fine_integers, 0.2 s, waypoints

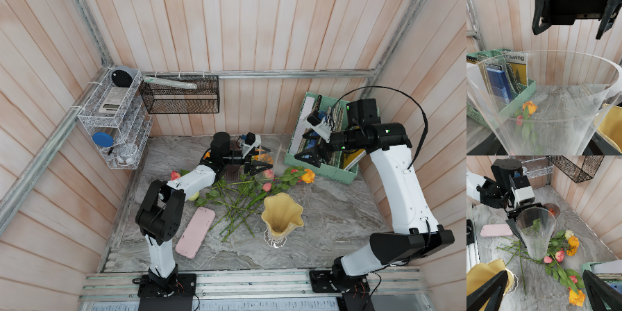R 328 -160 379, 39 72 -58, 89 -46 2, 92. L 356 -64 281, -3 -100 -3, -100 3 3, 69. Camera -130 68 895, 63 -1 -77, -2 -100 -1
32759,-15970,37863,-20826,-12789,-10963,9240,35564,-6410,28065,12301,-12228,11476,6926

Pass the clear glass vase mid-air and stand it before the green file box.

32477,-15011,37335,-20497,-12924,-10394,9240,35628,-7478,27657,11794,-12525,11261,6281
